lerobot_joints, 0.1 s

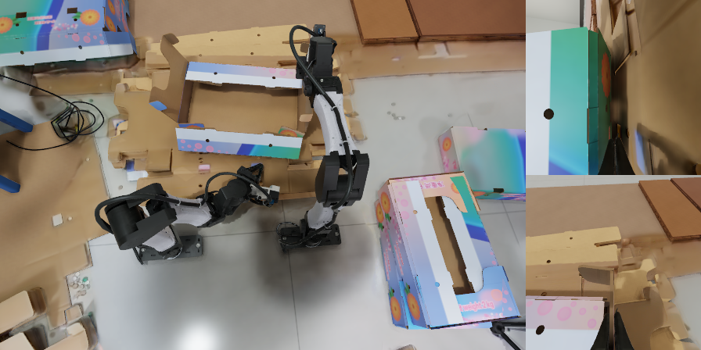R joints -1 96 87 -24 7 3, 502 -256 288, 84 -12 -52, -13 -99 2, 3. L joints -65 87 20 49 -25 75, 222 -77 120, 75 -60 -28, -30 8 -95, 0. Camera -151 -29 1017, 36 -6 -93, -8 -100 3
{"right_j1.pos": -0.8, "right_j2.pos": 95.5, "right_j3.pos": 87.3, "right_j4.pos": -23.7, "right_j5.pos": 6.7, "right_j6.pos": 2.7, "right_grip.pos": 3, "left_j1.pos": -65.1, "left_j2.pos": 86.8, "left_j3.pos": 19.5, "left_j4.pos": 48.7, "left_j5.pos": -24.9, "left_j6.pos": 74.9, "left_grip.pos": 0}

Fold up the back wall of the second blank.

{"right_j1.pos": -0.8, "right_j2.pos": 95.7, "right_j3.pos": 87.1, "right_j4.pos": -23.8, "right_j5.pos": 6.3, "right_j6.pos": 3.6, "right_grip.pos": 0, "left_j1.pos": -64.8, "left_j2.pos": 87.2, "left_j3.pos": 19.6, "left_j4.pos": 49.3, "left_j5.pos": -24.6, "left_j6.pos": 74.7, "left_grip.pos": 0}
